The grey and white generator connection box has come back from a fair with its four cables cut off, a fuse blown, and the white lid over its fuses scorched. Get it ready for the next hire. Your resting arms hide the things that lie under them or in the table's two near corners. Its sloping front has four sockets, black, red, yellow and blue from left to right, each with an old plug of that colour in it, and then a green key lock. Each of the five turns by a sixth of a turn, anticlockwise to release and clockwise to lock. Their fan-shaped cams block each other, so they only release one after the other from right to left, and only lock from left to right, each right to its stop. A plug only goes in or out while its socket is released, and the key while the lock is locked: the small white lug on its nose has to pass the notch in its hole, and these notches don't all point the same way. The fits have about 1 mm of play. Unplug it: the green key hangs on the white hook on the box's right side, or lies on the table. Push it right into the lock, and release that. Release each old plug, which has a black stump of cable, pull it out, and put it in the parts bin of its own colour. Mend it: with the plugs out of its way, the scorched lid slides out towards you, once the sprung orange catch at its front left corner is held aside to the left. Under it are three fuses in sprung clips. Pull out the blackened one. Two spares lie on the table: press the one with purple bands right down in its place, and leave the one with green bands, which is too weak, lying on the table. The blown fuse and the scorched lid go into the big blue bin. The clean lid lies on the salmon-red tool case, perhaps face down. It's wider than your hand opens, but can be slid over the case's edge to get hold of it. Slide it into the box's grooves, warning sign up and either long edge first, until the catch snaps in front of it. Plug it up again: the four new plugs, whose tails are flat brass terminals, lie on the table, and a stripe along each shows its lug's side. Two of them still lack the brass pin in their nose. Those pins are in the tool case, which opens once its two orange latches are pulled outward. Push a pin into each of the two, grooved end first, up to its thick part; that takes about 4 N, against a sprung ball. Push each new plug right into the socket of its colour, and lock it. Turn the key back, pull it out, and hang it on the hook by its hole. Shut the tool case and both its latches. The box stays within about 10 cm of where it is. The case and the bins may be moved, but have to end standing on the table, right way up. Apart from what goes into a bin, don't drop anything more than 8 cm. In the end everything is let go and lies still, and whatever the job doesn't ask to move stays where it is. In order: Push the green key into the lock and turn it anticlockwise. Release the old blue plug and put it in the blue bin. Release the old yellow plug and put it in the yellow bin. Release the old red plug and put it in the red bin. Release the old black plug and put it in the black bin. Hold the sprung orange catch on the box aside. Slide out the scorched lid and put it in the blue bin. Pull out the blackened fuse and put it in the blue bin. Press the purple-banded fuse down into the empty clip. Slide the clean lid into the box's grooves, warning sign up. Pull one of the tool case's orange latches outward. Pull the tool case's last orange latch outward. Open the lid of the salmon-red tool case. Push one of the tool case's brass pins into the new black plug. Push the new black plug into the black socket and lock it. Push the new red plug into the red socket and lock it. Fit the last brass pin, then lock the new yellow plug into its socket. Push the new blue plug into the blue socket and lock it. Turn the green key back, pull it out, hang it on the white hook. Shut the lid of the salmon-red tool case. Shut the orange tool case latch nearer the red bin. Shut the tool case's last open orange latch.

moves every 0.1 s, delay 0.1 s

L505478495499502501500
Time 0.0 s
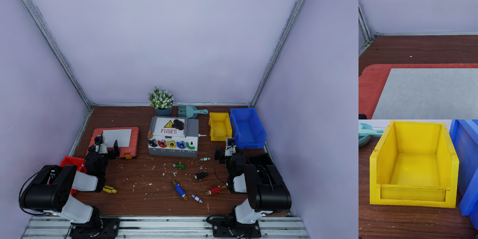C550 R563699375502529596600499498091 L403691378486521597599508512091

L510455491498503502500
L516440477497506504494
L520445465492509507494
L526480461481512511493
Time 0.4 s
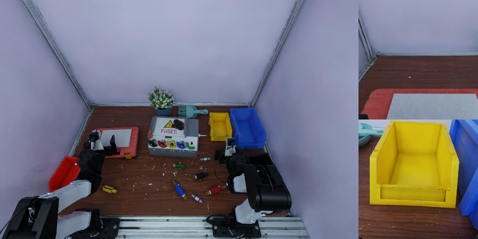C550 R563699375502529596600499498091 L406670373490512599599508510087

L530505465473515514500
L535519476471518516494
L535521481472520517500
L536518485476521517500
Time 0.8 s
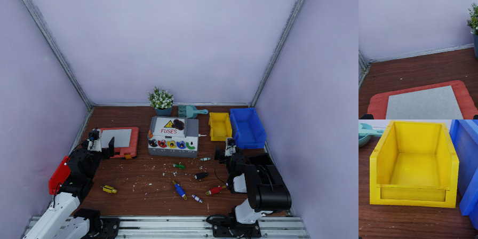C550 R563699375502529596600499498091 L415661364501523597598520494080

L536511488481521517500
L537508492484522516495
L536508494485522516495
L535506494487522515494
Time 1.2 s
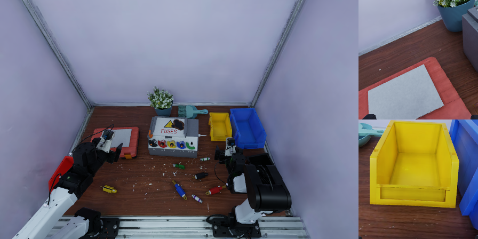C550 R563699375502529596600499498091 L426664361515542589590532469075

L536504493489523515500
L536505491490523514494
L535503489491524513495
L535503488491524513493
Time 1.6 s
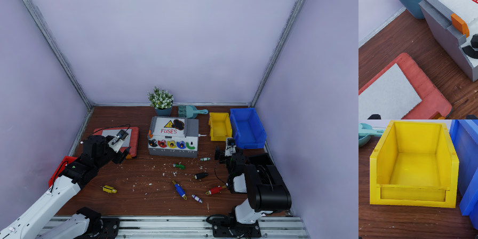C550 R563699375502529596600499498091 L438667360526557578575539446068

L535503486491525513495
L535504484492526512494
L534504482492526511500
L532505479493526510500
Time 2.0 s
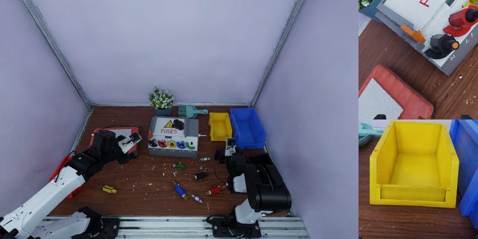C550 R563699375502529596600499498091 L448669356536567565555542427060

L533505478493527510500
L533506477493527509495
L534507478493527509495
L536511480492527509494
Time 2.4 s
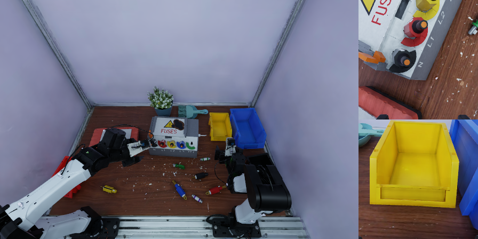C550 R563699375502529596600499498091 L458671350543575550530541414056

L537513481492527509500
L538518486493525508492
L538522490494523507494
L534521493495520505500
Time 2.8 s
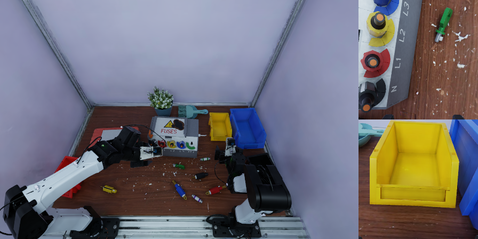C550 R563699375502529596600499498091 L469677346545583533504536407047

L531523499496515503500
L529524505498511501500
L530525510499509499500
L526518510500507498500
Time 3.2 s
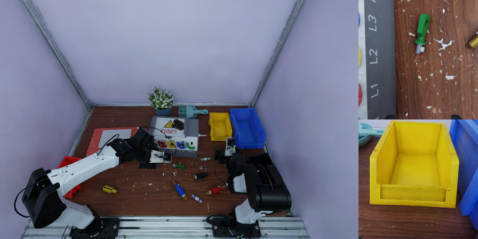C550 R563699375502529596600499498091 L477687345542588522488530405045

L523515509501506497500
L521510508502505496500
L520510507502505496500
L518512505501504497500
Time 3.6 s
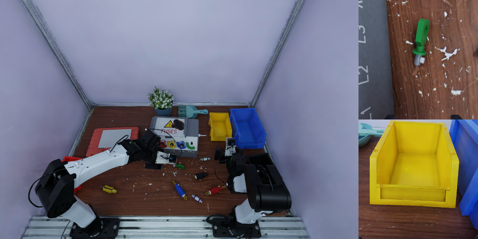C550 R563699375502529596600499498091 L482694348542588521485530406045

L515512502500504497500
L513510501500504498500
L511510500499503498500
L509511499498503499500
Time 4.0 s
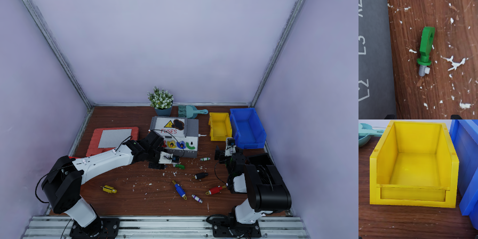C550 R563699375502529596600499498091 L485697350544587522483531406045

L509511498498503499500
L509511498498503499500
L508508498499503498500
L507506497499503498500
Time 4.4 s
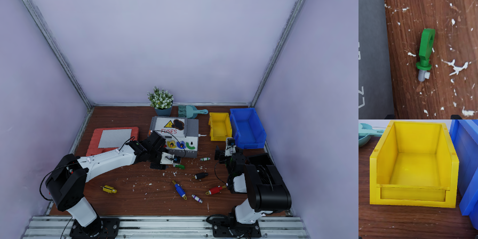C550 R563699375502529596600499498091 L487699350544588521483531406045

L505504497498503498500
L504505495498503499500
L503506495497502499500
L503506495498502500500
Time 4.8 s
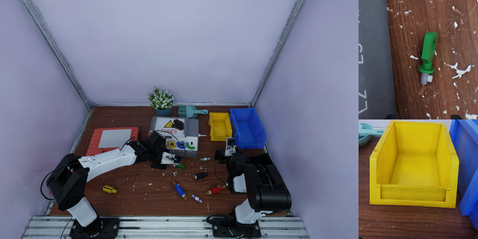C550 R563699375502529596600499498091 L487699351545587521483532407045

L502506495498502500500
L501504496
L500502497
hold
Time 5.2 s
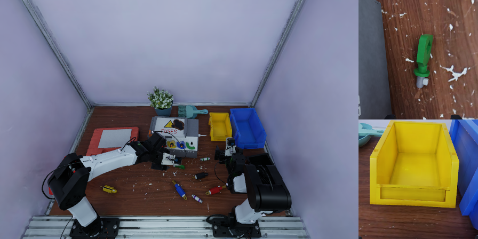C550 R563699375502529596600499498091 L488700350545587519481531407045

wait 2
L501503501
L503506501
L504508502
L504508503
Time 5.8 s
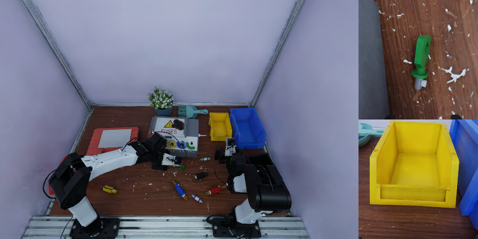C550 R563699375502529596600499498091 L489702349545587519480530407045

L504507504
L505506504501500499500
L505506504
L505506503
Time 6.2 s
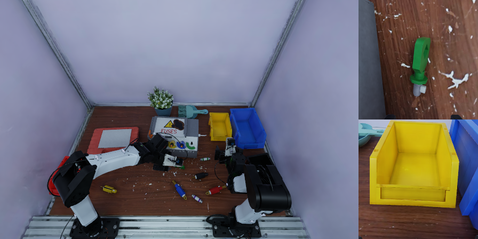C550 R563699375502529596600499498091 L490704350545587518480530407045

L505506503501500499495
L505507503501500500495
L506507504
L506507504
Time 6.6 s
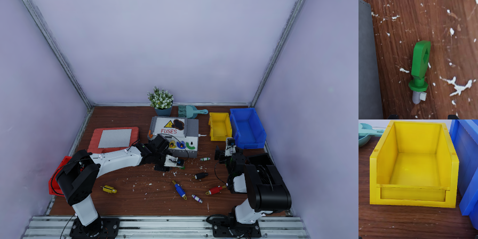C550 R563699375502529596600499498091 L491707350545587518479530407041

L506506505501500499500
L506504506
L506504507
L506504506
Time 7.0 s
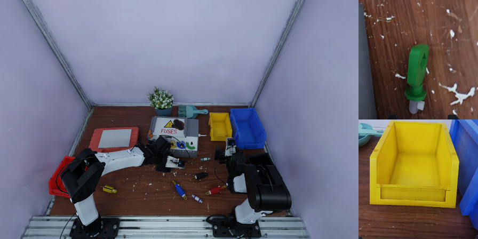C550 R563699375502529596600499498091 L492710350545587517479530407041

L506505505502500499500
L507504505
L507504505
L506505506
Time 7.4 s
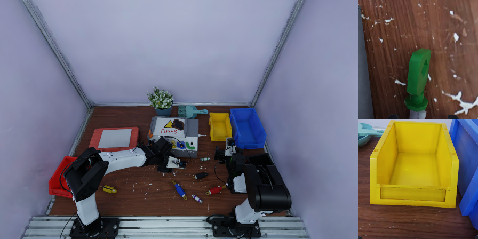C550 R563699375502529596600499498091 L494712351546587518478530407041

L506506506
L506505506501500500500
L507504507
L507503507
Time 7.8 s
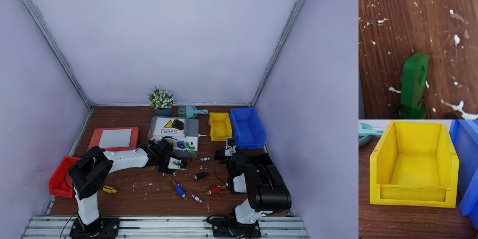C550 R563699375502529596600499498091 L495715351546587517478530407041

L506502507
L504502505
L502502504501500501494
L501502504501500501494
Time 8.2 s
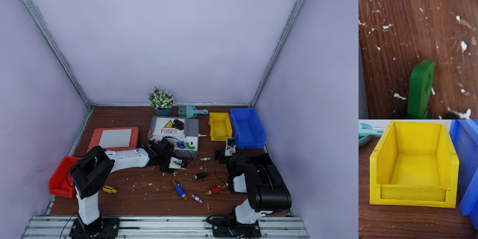C550 R563699375502529596600499498091 L496715352547587518478531408040

L501502504
L501501504
L500501504
L499501503
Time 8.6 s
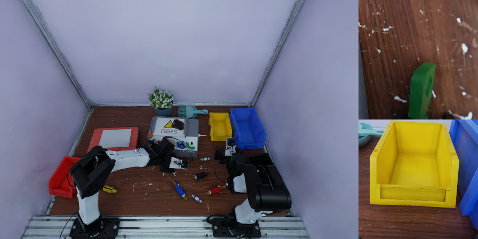C550 R563699375502529596600499498091 L497716352547586517477531408035

L498501502501499501474
L498501502501499501474
L499500501501499501487
L499499501501499500490
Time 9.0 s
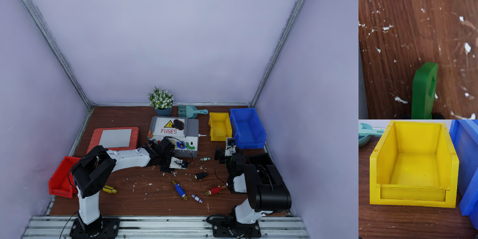C550 R563699375502529596600499498091 L497716353547587518477531408021

L499499501500499500490
L499499500500499500490
L499499500
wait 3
R493488507503499500500
R487477514506498500500
R481465522509497500500
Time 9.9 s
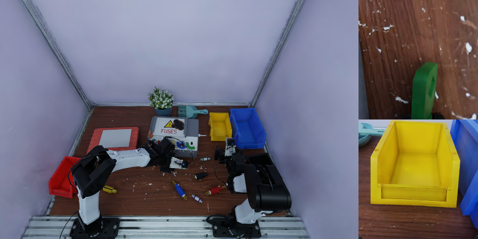C550 R562699376501530596600498499091 L497716353546587518477532408021

R486465521509498500500
R486463519509499501500
R485464516508499501500
R480459518510499501500
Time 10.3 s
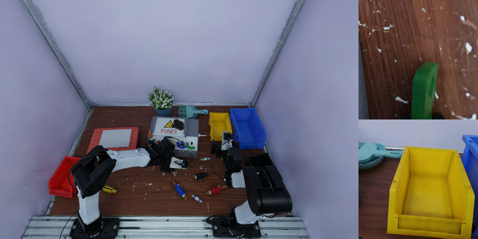C550 R556690381498522598600498503091 L497716353546587518477532408021

R486464515508500502500
R487464514508500502495
R486462513508500502495
R481455515510499503500
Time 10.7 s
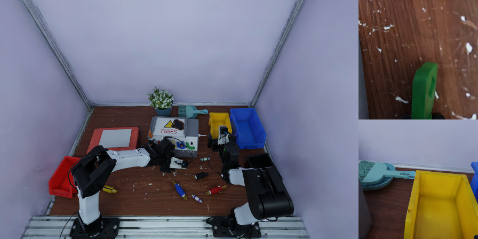C550 R551681386495515599600498505088 L497716353546587518478531408021

R485461512509499503500
R486460509508499503500
R485459506508499503500
R479451506510499504500
